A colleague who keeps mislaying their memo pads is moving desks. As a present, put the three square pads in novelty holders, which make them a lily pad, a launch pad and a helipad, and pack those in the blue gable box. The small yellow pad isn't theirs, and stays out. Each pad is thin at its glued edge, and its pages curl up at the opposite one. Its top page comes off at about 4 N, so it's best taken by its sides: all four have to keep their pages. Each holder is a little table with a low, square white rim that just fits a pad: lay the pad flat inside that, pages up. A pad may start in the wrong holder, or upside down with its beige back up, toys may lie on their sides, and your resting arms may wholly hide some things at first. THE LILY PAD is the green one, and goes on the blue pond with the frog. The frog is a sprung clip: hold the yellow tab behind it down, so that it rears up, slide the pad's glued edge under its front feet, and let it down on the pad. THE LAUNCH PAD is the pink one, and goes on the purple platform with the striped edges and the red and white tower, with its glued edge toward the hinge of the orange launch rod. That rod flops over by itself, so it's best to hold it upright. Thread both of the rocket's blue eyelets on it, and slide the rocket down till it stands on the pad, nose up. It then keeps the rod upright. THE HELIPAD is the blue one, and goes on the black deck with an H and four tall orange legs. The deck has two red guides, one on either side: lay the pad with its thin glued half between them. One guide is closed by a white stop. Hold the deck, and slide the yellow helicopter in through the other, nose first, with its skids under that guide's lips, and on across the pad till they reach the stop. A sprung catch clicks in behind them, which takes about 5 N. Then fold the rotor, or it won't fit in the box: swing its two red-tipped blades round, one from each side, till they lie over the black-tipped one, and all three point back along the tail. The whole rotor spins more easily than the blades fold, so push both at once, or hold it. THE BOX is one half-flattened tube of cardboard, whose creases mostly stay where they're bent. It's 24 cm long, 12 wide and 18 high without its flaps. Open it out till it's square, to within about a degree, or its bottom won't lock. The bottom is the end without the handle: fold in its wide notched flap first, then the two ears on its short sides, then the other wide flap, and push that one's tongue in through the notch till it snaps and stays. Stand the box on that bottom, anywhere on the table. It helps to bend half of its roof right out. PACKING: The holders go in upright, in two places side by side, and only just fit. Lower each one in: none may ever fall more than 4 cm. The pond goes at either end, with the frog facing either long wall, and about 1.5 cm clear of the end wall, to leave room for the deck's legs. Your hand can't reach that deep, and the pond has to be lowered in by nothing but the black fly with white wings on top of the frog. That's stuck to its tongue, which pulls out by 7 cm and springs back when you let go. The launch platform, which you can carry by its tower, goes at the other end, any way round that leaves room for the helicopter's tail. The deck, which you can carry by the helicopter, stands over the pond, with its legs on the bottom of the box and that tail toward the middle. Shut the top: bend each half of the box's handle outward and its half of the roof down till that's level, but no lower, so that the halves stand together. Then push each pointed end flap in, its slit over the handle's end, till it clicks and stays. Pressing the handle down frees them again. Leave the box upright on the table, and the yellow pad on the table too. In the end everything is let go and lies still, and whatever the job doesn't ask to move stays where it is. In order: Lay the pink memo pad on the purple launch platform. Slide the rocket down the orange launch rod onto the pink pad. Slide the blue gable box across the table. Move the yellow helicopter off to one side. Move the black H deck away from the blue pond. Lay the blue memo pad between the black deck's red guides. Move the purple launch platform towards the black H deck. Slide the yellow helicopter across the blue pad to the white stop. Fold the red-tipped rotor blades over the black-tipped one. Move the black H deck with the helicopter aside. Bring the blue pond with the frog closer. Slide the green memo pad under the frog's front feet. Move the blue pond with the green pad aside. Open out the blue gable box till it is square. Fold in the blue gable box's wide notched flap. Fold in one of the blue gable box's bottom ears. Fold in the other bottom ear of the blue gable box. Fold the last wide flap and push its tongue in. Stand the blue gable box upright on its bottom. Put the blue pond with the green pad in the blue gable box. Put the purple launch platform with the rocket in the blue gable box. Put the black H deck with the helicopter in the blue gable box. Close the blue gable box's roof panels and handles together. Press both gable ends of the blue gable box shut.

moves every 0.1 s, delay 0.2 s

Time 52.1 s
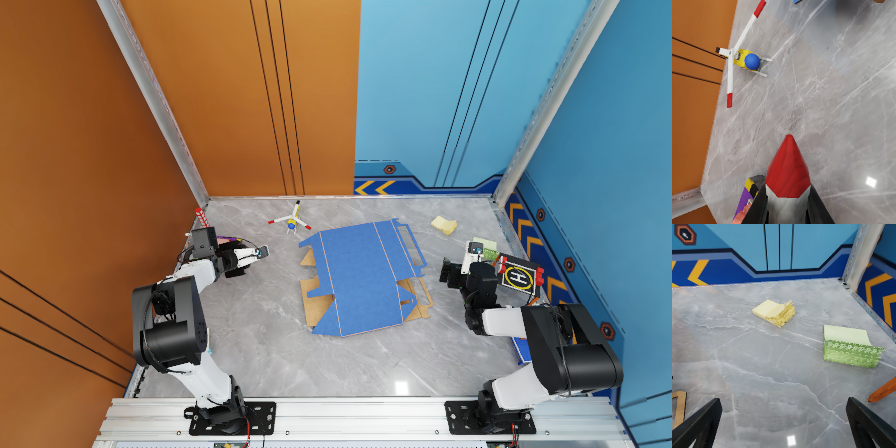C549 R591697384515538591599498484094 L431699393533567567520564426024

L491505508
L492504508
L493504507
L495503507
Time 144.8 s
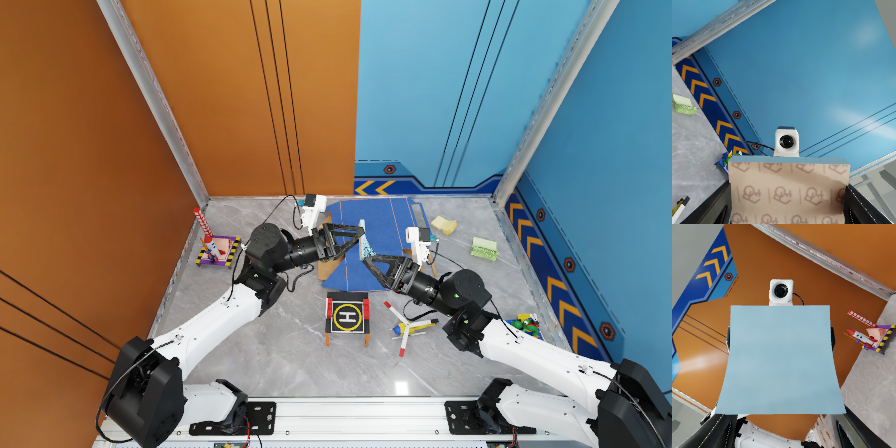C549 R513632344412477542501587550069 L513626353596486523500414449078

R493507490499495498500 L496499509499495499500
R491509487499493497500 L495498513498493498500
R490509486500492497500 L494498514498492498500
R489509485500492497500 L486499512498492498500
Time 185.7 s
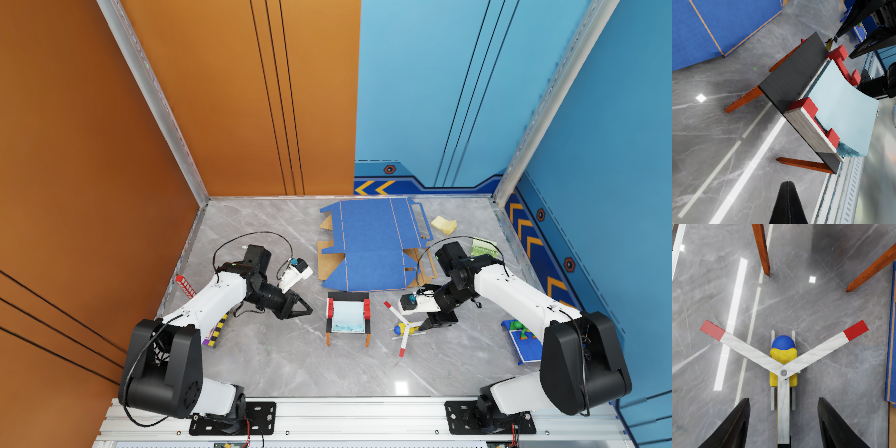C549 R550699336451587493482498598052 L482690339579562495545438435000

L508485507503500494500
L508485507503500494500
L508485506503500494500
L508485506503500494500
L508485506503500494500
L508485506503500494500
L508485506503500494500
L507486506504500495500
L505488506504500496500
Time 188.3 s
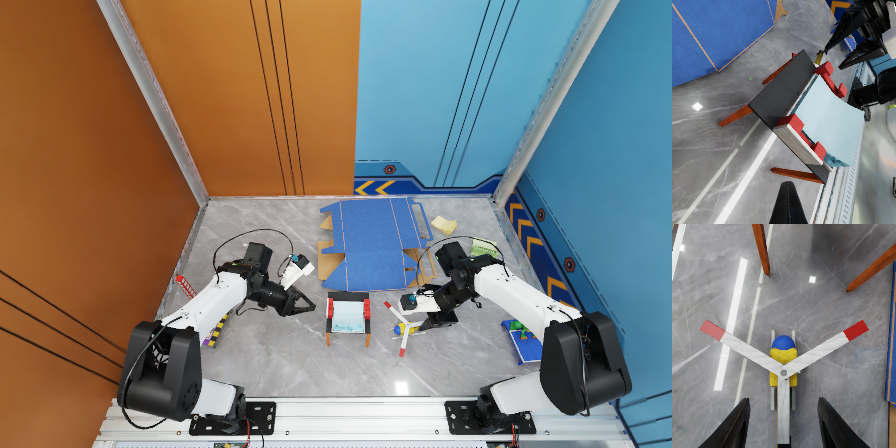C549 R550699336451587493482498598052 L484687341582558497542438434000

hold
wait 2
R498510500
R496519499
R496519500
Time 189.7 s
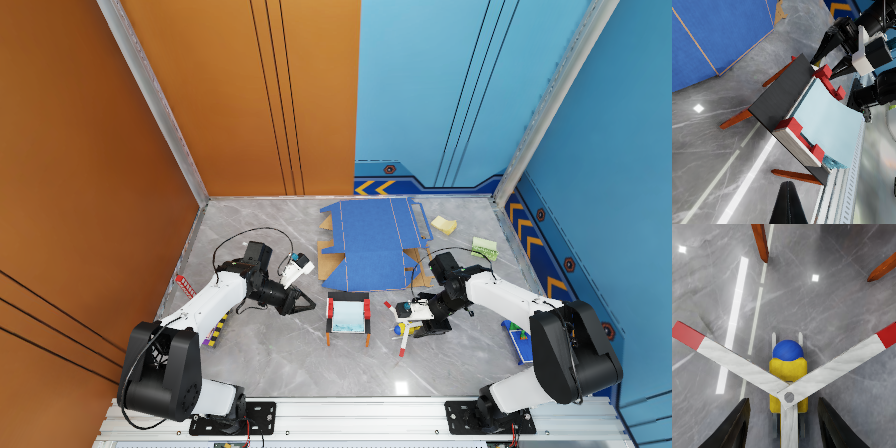C549 R548709335452587492484501599052 L484686341582558498542438433000

R496509503
R497507502
R498504502
R498501502
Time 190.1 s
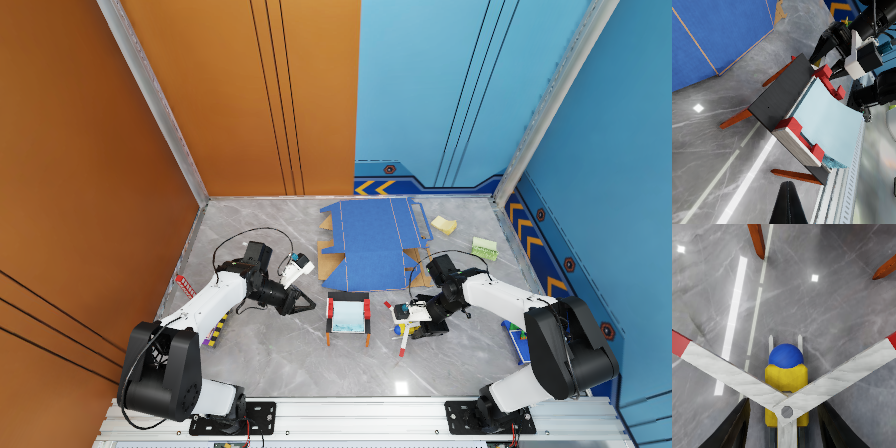C549 R548712335451587492484500599052 L484686341582558498542438433000

R499500502
hold
hold
R499500501501499500495
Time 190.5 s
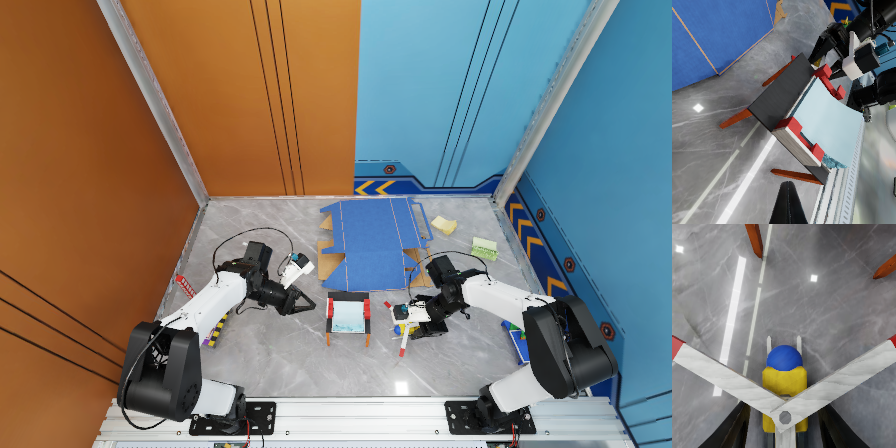C549 R547713336451587492484500599052 L484686341582558497542438433000

R499500501501499500495
R499500501501499500490
R499500501501499500490
R500500501501499500490
R500500500500500500490
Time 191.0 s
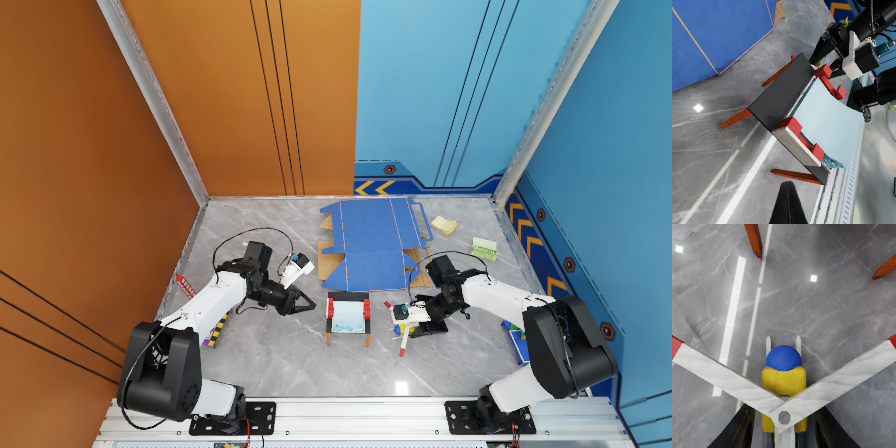C549 R547713336451587492484499599042 L484686341582558497542438433000

R500500500500500500490
R500500500500500500490
R500500500500500500490
R500500500500500500490
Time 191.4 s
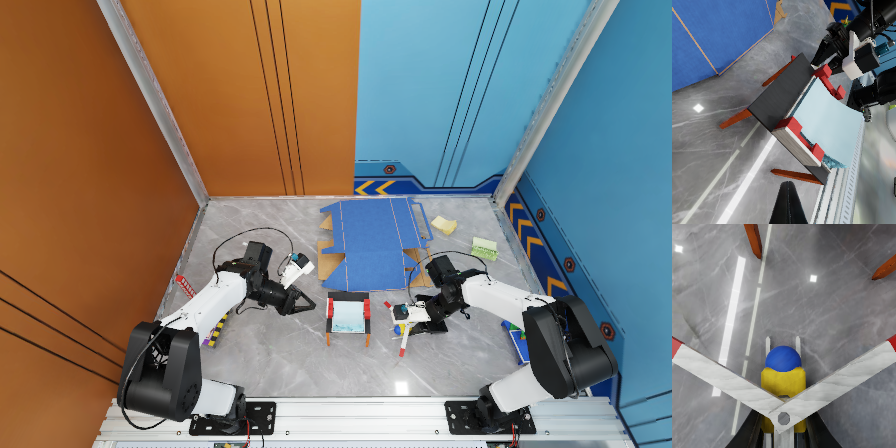C549 R547712336451587493484499599028 L484686341582558497542438433000

R500500500500500500495
R500501500500500500495
R500500500500500500495
R500500500500500500505
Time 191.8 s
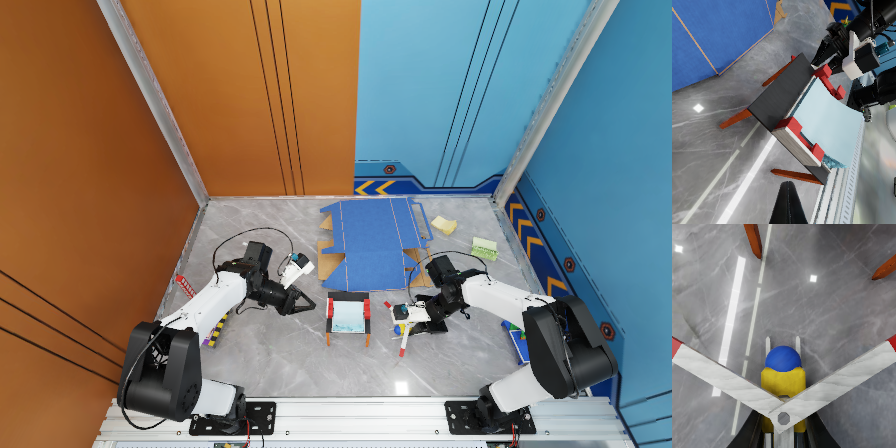C549 R547712336451587493484499599028 L484686341582558497542438433000

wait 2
R500487500 L503503500
R500473500 L506505499
R499459500500501500500 L507507499
R498447503502503501500 L508509499
R498446501501504500500 L506511499
R497448498499507500500 L506512498498499500500
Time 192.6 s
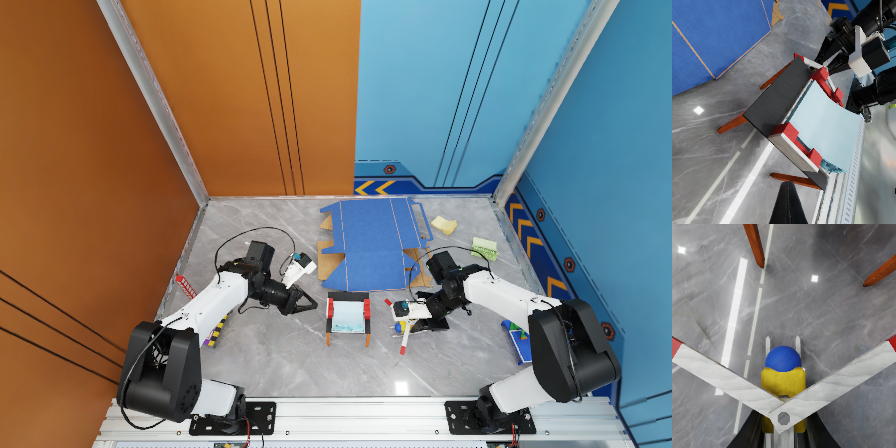C549 R547706337451587493484499599028 L486686341582557498540439432000

R495452497498508499500 L505513498
R494456497498509499500 L505513498
R496465498498508499500 L504512498497499501500
R492476500499508499500 L503511498497499501500
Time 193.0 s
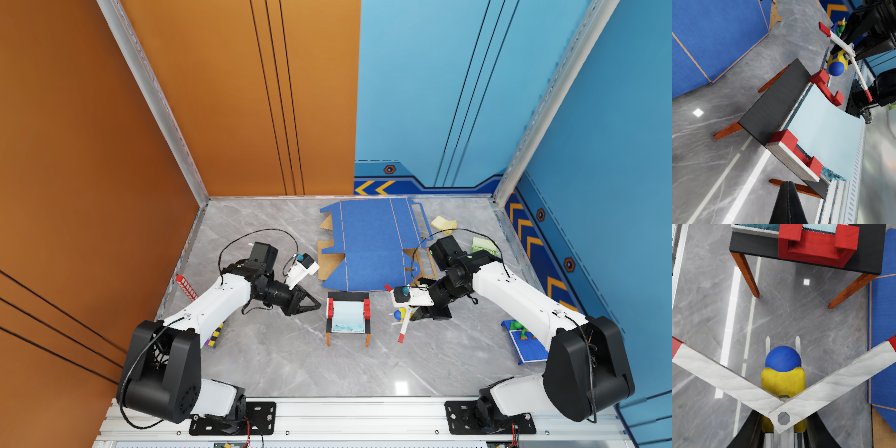C549 R545692338450586496489498599028 L488687341582556498540439431000

R488485501499508499500 L502511498497499502500
R485489503500508499500 L502511498497499502500
R486489506502508499500 L502512497497499502500
R488489509503508500500 L501511498497499502500
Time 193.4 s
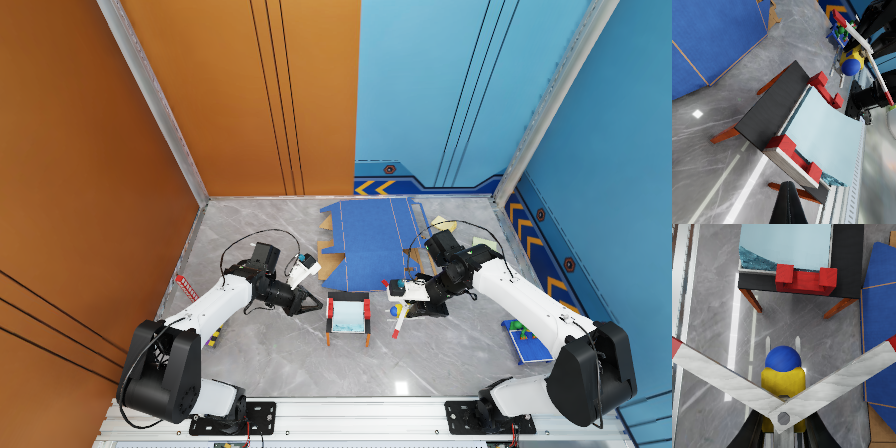C549 R541686337450587496494501600028 L489687341583556498539439431000

R489489511504507500500 L501512498497499502500
R490489512504507501500 L501512498497499502500
R490489512505506501500 L502511497497499501500
R491490512504505501500 L502512497497499501500
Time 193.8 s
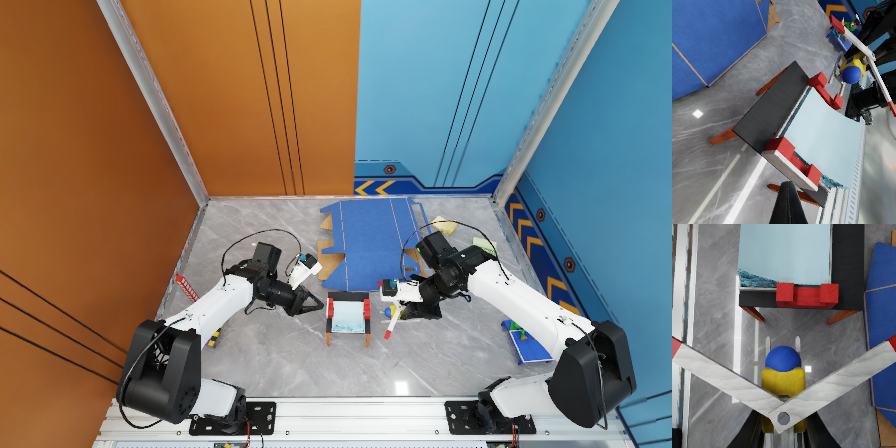C549 R538686336451587497499504600028 L490687341583556498539439431000

R493490511505504501500 L503512497496499502500
R495490511505503501500 L503511497496499502500
R497491511505502501500 L502511498497499502500
R498491510504502501500 L501511499497499502500
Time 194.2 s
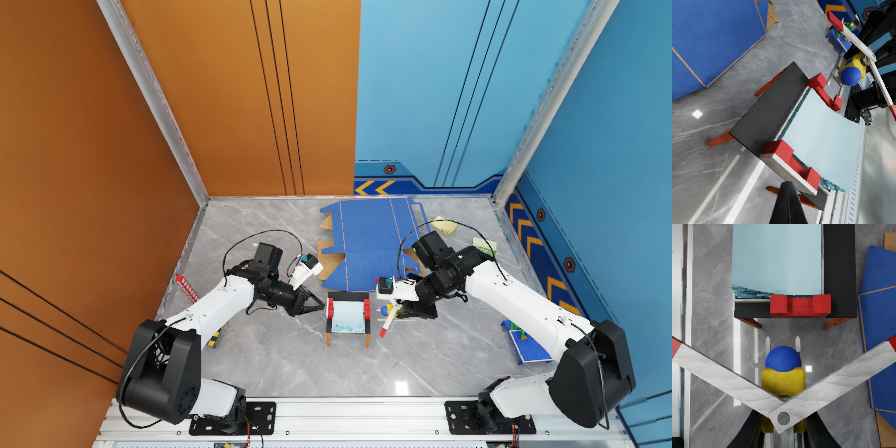C549 R536685336451587498503503600028 L490687341583556497539439431000

R498491510504501501500 L500511499497499502500
R498491510504501501500 L500511499497499502500
R498491509504501501500 L500511499497499501500
R498492508504501501500 L500511499497499501500
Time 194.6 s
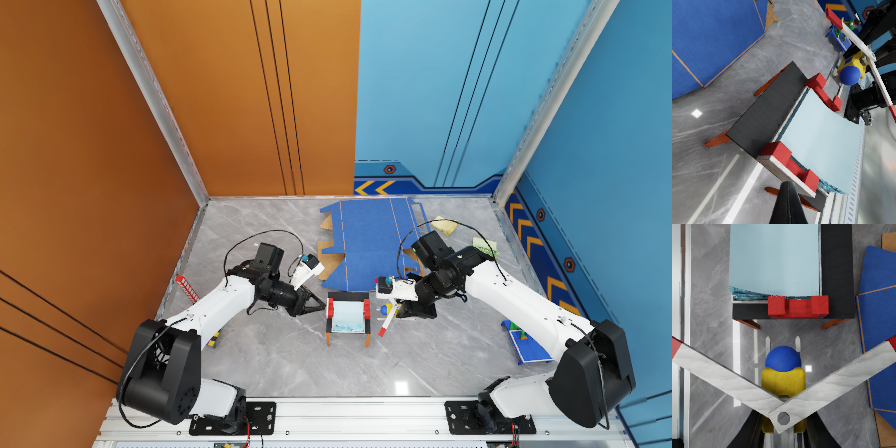C549 R535685337451587499503503600028 L491687341583556497539439431000

R498492509504501501500 L500511499497499502500
R498492509504501501500 L500511498497499502500
R498492509504501501500 L500511498497499502500
R498492509504501501500 L500511498497499502500
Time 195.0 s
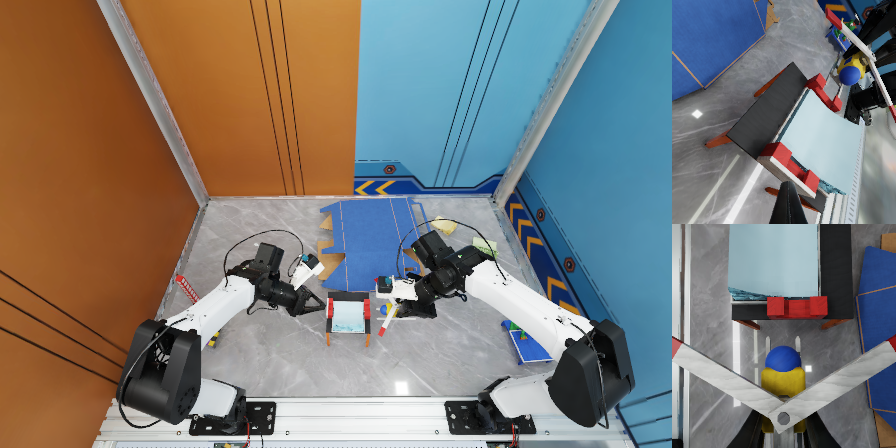C549 R535685337451587499503503600028 L491687341583556497539439431000

R498492508504501501500 L500511498497499502500
R499493508504501500500 L500511498497499501500
R499495505503501500500 L500510498497499501500
R500497504 L499508499497499501500
R500497503 L500506500
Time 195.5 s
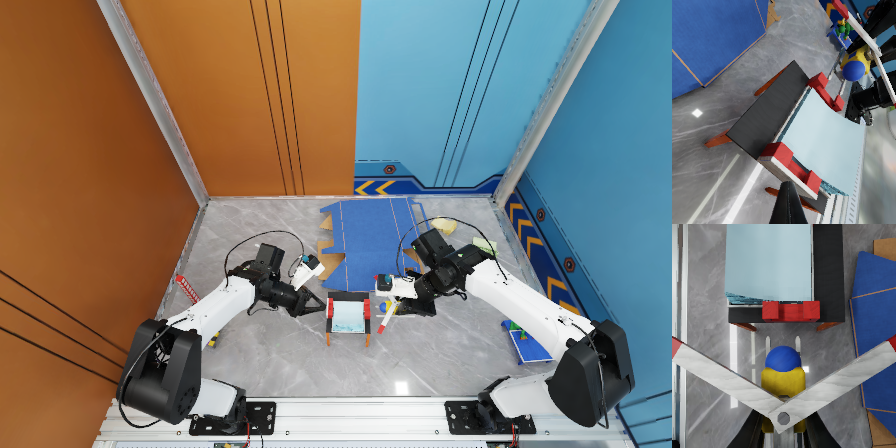C549 R535684338451587501503501600028 L491688341582557497540439431000

R499497503 L500505500
R499497503 L500505500
R499497503 L500505499
R499497503 L500505499
R499497503 L500505499
R499497503 L499505499
R500497502 L499505499
R500498501 L499505499
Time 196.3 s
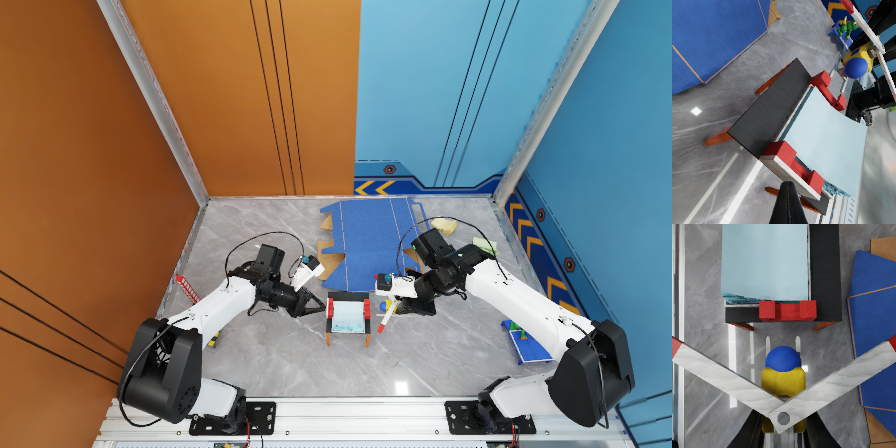C549 R535684339451587501504501600028 L491689341582557497540438432000

L500505499
L500505499
L500504500
L500502500
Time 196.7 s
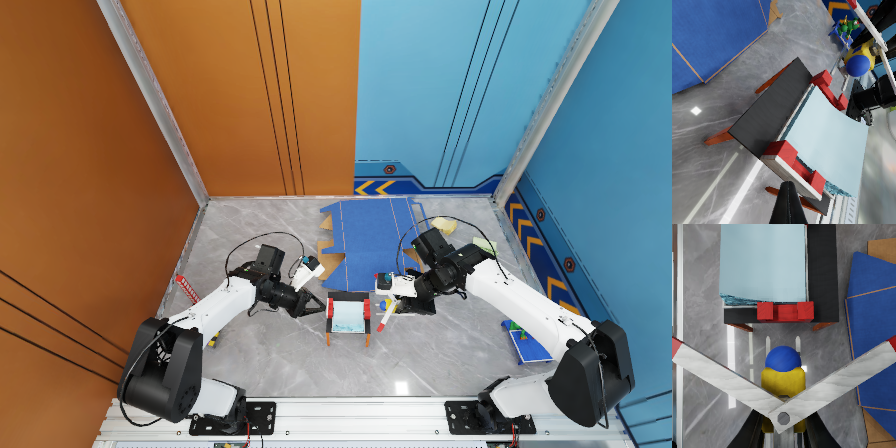C549 R535684339451587502504500600028 L491689341582557497540438433000

hold
R497499501
R495500501
R493500502
R492501502
R494502502
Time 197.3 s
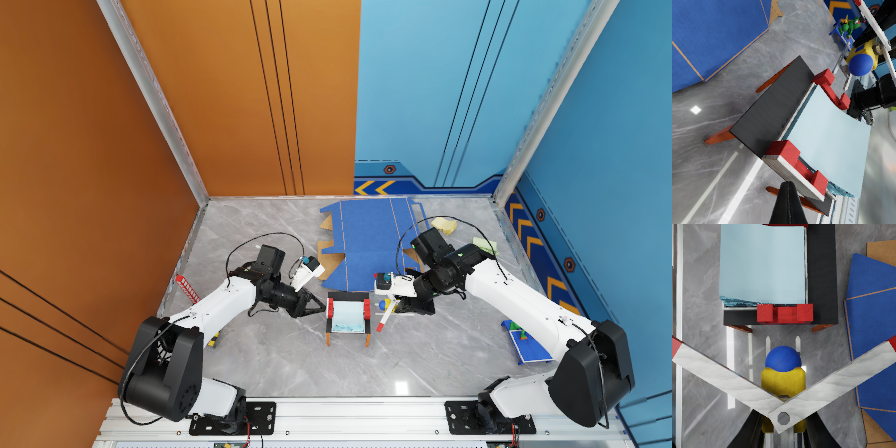C549 R534683339451587502504499600028 L491690341582557497541438433000

R497503502
R499503501
R499502501
R499503501
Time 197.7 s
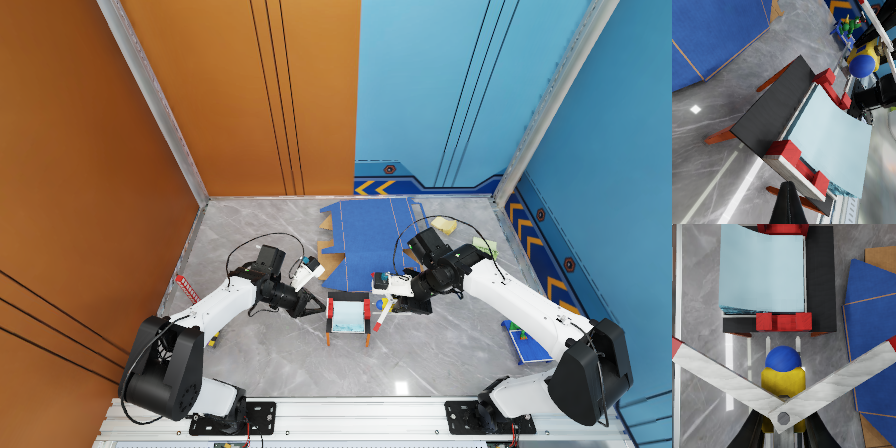C549 R533683339451587503504499600028 L491690341582557497541438433000

R499502500
R499503500
R499503500
R499502500
R499503500
R499503500
R499502500
R499503500
R499503500
R499503500
R499502500
R499502500
R500502500
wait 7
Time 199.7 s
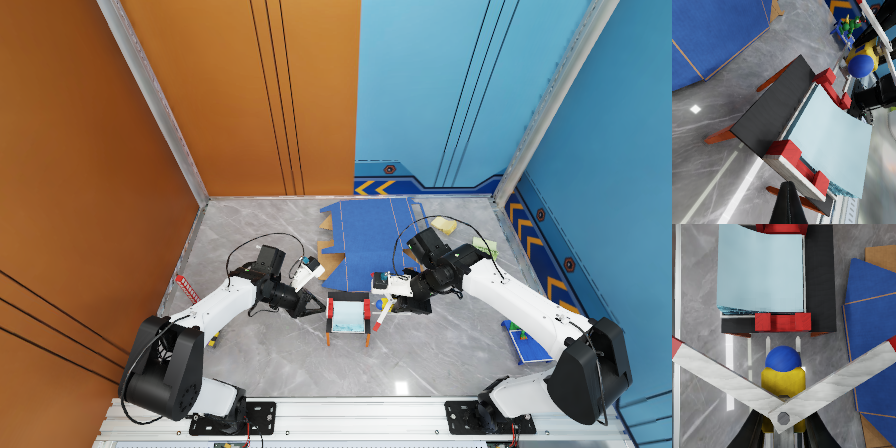C549 R533684339451587503504499600028 L491690341582557497541438433000

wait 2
R498500500
R496500500
R494500500
R493500500
R492500501
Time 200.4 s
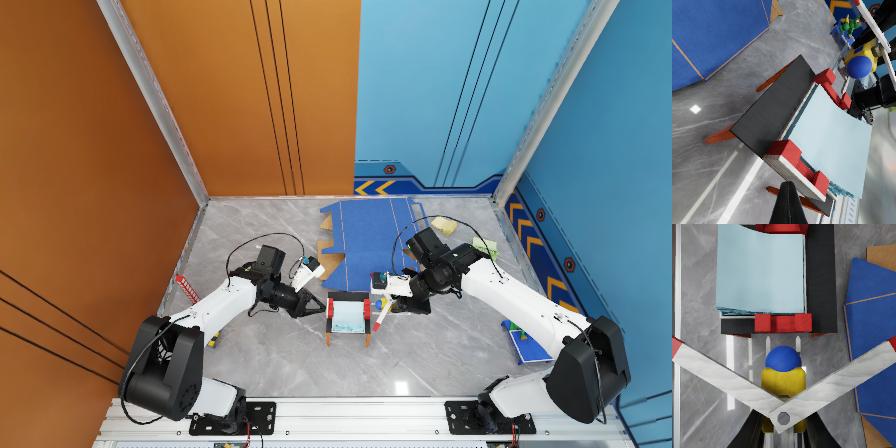C549 R532684339451587502504500600028 L491690341582557497541438433000

R492499502
R493499502
R493499502
R493500501
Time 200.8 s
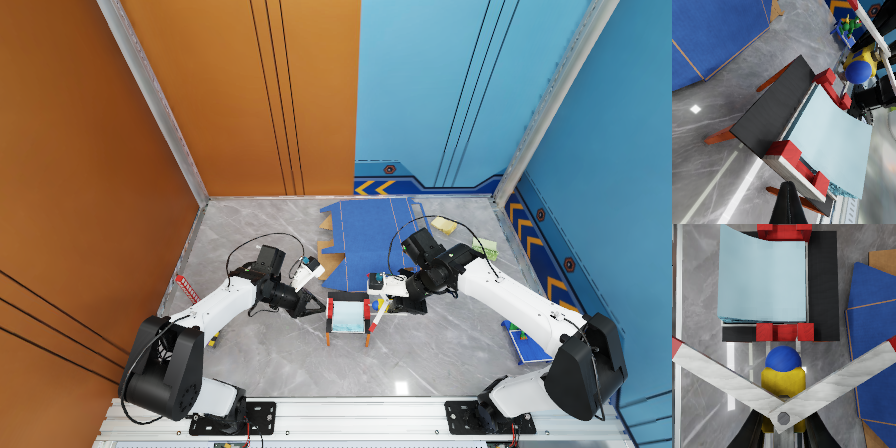C549 R530684339451587502503500600028 L491690341582557497541438433000

R491500501
R488500501
R485500501
R481501502500500503500
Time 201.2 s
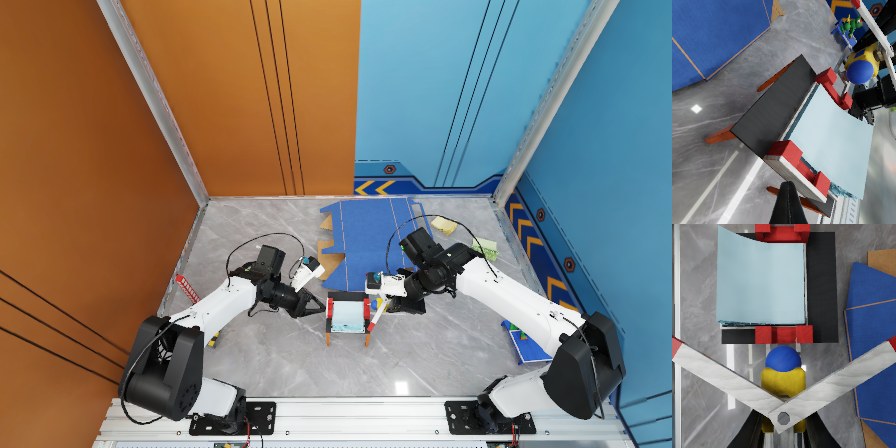C549 R529684339453588503505500600028 L491690341582558497541438433000

R477501502500499504500
R474501502500498505500 L501499499
R473501502501498505500 L501499498
R478501501500499504500 L501499498
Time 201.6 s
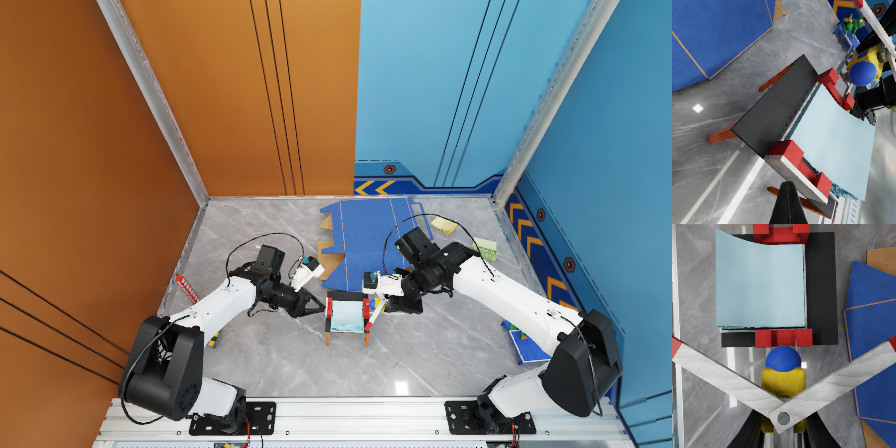C549 R527683340454589503505499600028 L490690341581558497542438433000

R480500500500500504500 L502498498
R480500500500500503500 L502498499
R481500500500500503500 L502498499
R481500500 L502498499
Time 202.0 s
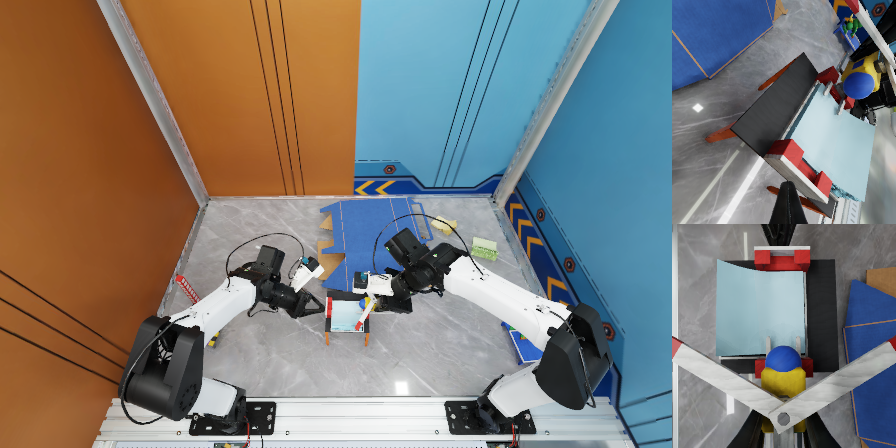C549 R521684340452588503505499600028 L490690341581558497542438433000

R481500501500499503500 L502498499
R480500501500499503500 L502498499
R480500500500499503500 L502498499
R481500500500500503500 L502498499
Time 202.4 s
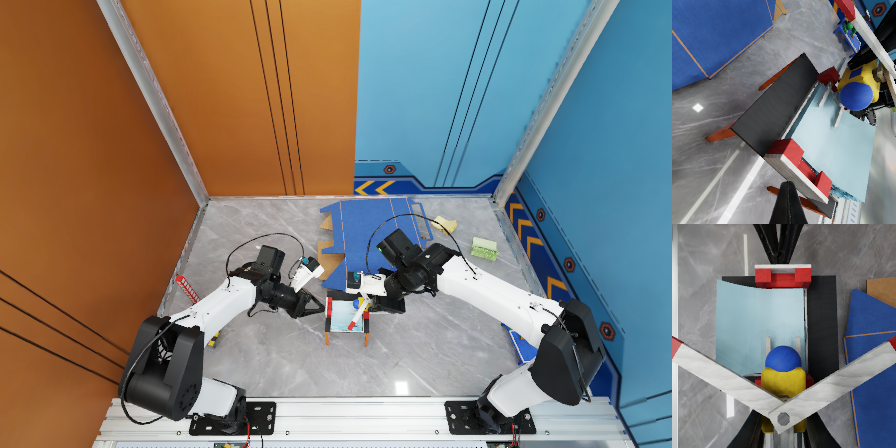C549 R517684340451587503505499600028 L490691341581558497542438433000

R482500500500500503500 L501498499
R484500500499500503500 L501498499
R484500500499499503500 L501498499
R484500500500499503500 L501498499
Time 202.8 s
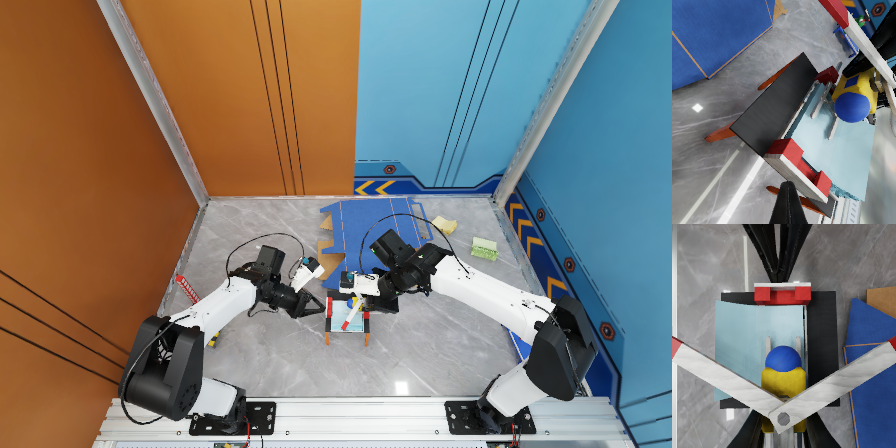C549 R514684340451587503505499600028 L490690341581558497542438433000

R484500500500499503500 L501498500
R486500499500499503500 L501498500
R488500499500499503500 L501498500
R490500499500499503500
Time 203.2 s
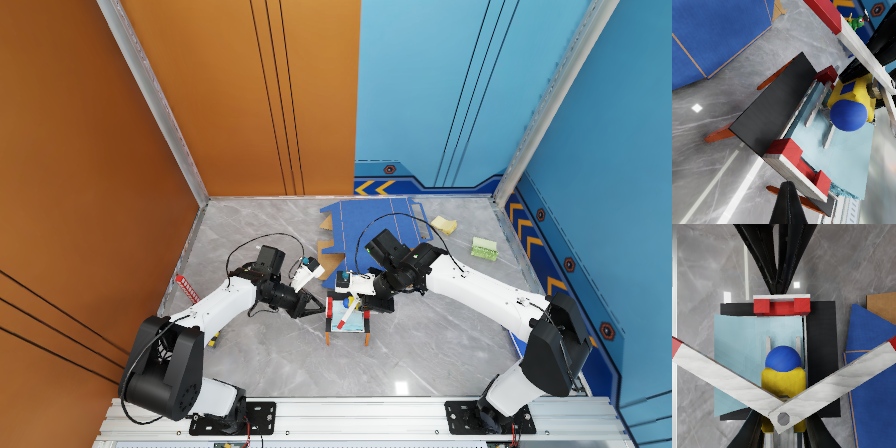C549 R511684341451587503505499600028 L491690341581558497542438433000

R491500499500499503500
R491500499500499503500
R491500499500499503500
R491500499500499503500
R491500499500498503500
R491500499500498503500
R492500499500499503500
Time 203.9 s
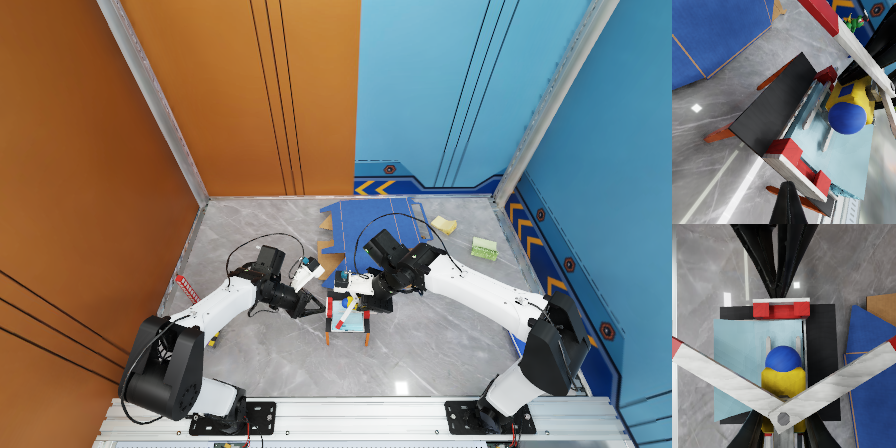C549 R511684341451587503505499600028 L491690341582558497541438433000

R493500499500499503500
R493500499500499503500
R494500499
R495500499
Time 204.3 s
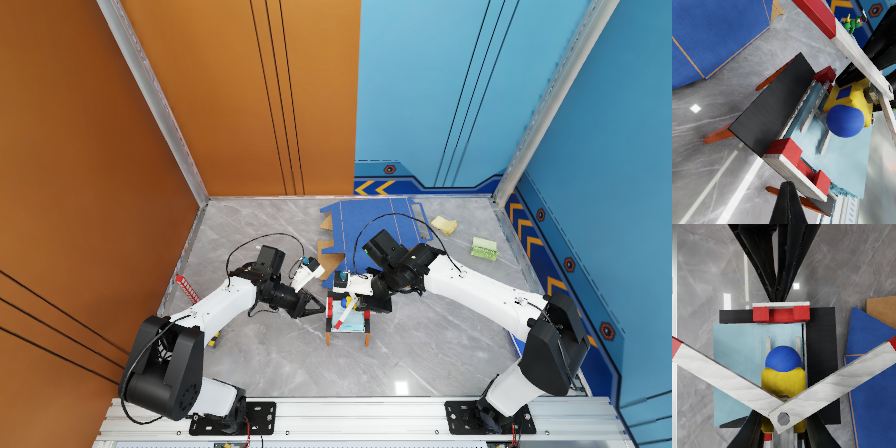C549 R510684341451587503505499600028 L491690340582557497541438433000

R495500499
R495500499
R495500499
R495500499
R495500499
R497500499
R498501499
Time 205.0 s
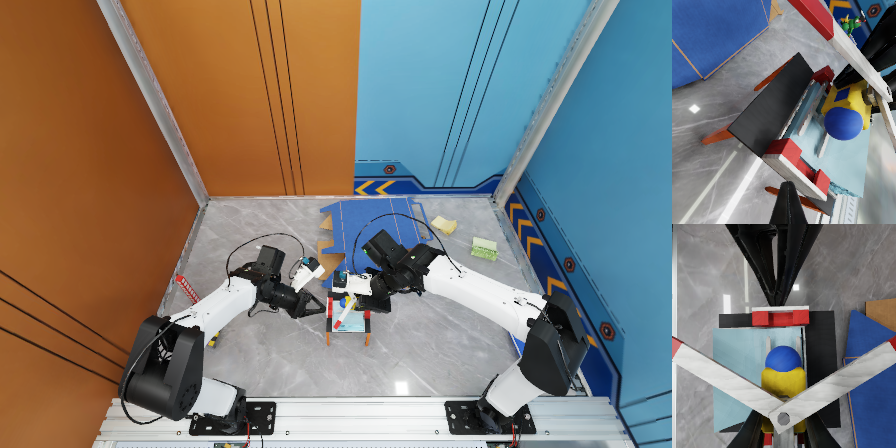C549 R509684341450586504505499600028 L491690340582557496541437433000

R499501499
R499501499
R500501498
R500501498
R500501498
R500501498
R500501498
R500502498
R501501498
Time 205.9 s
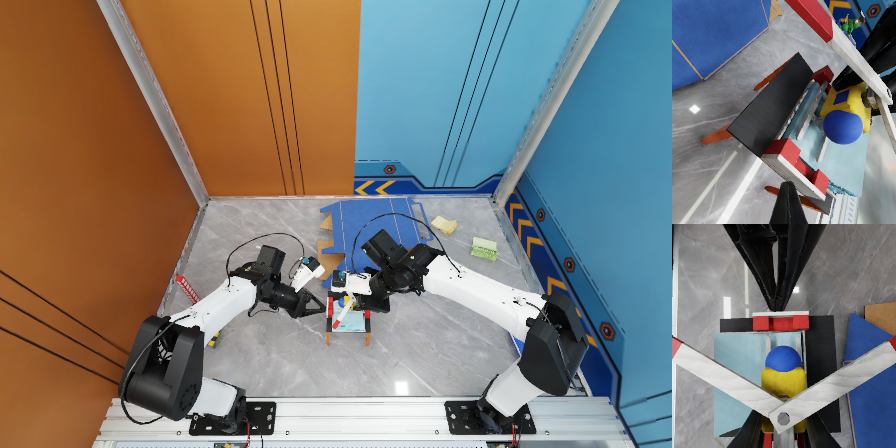C549 R509683341449586504505499600028 L491690340582557496540437433000

R501501498
R501501498
R499502498499499498500
R497502497
R496501497
R494501497
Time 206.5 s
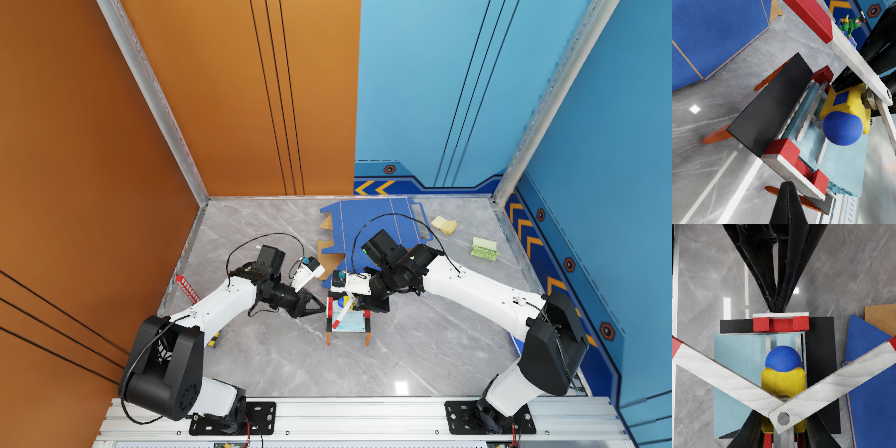C549 R508683341448585504505498600028 L491690341582557497541438433000

R493502498
R493502499
R493502499
R493502499
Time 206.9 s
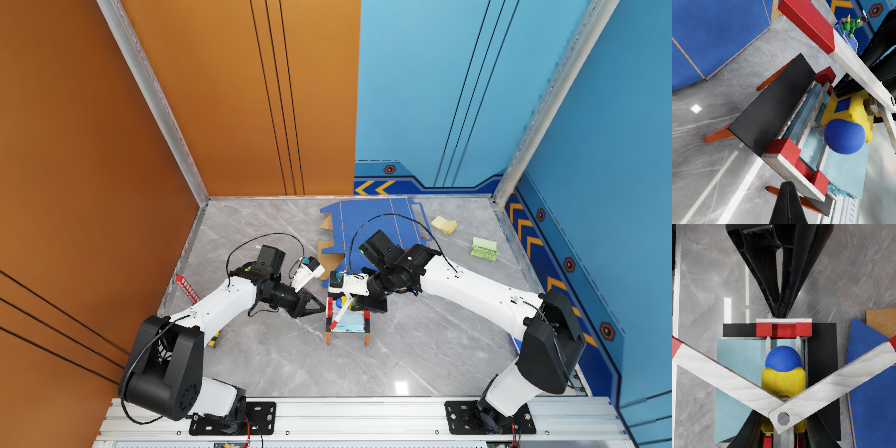C549 R507683341448586503504499600028 L491690341582558497541438433000

R492501499
R491501499
R490501499
R490501499
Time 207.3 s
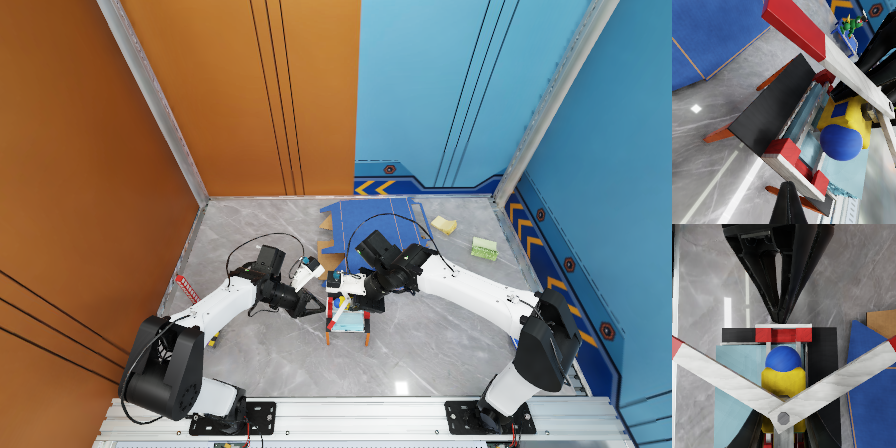C549 R505684341449586503504499600028 L491690341582558497541438433000

R493501499
R496500499
R496500499
R496500499
